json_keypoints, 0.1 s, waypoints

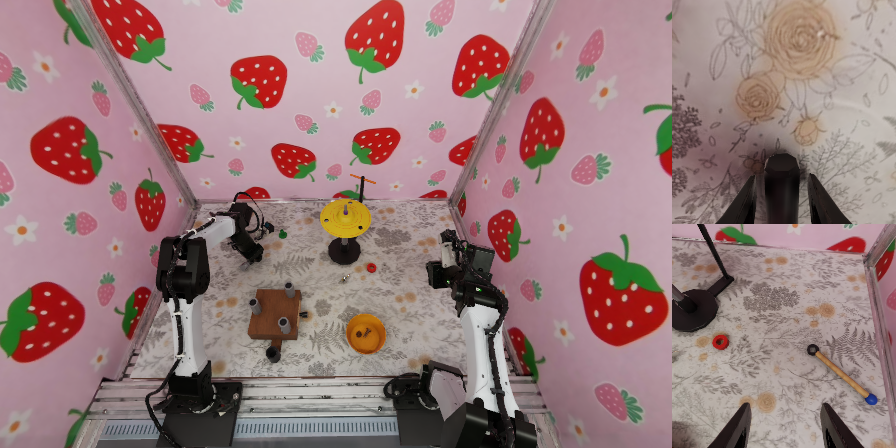R 290 -348 206, 75 6 -66, 9 -100 1, 52. L 454 246 20, 12 -11 -99, -68 -73 0, 38. Camera -126 -56 898, 64 0 -77, -1 -100 -1
{"right": {"points": [200.4, -355.6, 285.6, 286.7, -312.3, 205.8, 293.1, -383.8, 206.2]}, "left": {"points": [439.3, 258.5, 138.0, 434.0, 224.6, 19.4, 473.2, 267.1, 19.6]}}

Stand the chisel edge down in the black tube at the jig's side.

{"right": {"points": [200.7, -356.2, 285.3, 286.5, -311.6, 205.6, 293.6, -383.4, 205.8]}, "left": {"points": [438.1, 258.9, 136.3, 435.1, 226.5, 17.9, 470.1, 264.8, 17.9]}}
